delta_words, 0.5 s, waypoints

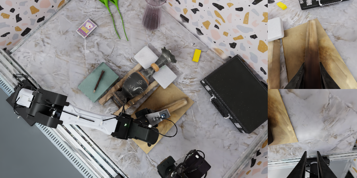R 134 758 -177, 1 100 0, 61 -1 -79, 27. L 98 845 25, 63 71 33, 43 4 -90, 37. Camera 872, 0 99 17, 100 0 0

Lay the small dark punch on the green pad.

R right 0 tipaway 0 open 1 L right 1 up 1 open 30
